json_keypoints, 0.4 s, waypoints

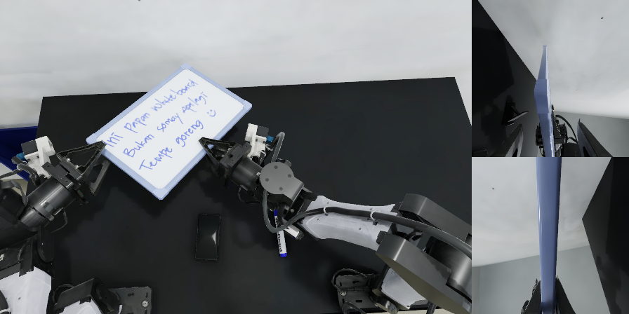R 307 67 195, 66 75 -3, -19 13 -97, 10. L 280 262 230, 76 -63 -18, 11 -15 98, 55. Camera 55 17 807, 34 -2 -94, -5 -100 0
{"right": {"points": [228.4, -23.7, 198.8, 310.0, 64.8, 209.3, 304.2, 68.6, 180.2]}, "left": {"points": [189.6, 337.9, 251.5, 284.6, 256.9, 266.1, 276.0, 267.9, 192.9]}}

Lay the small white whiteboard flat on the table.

{"right": {"points": [229.1, -24.8, 197.8, 311.4, 62.9, 203.4, 307.8, 65.3, 183.9]}, "left": {"points": [182.6, 340.4, 287.1, 265.5, 245.9, 290.3, 260.1, 268.6, 218.9]}}
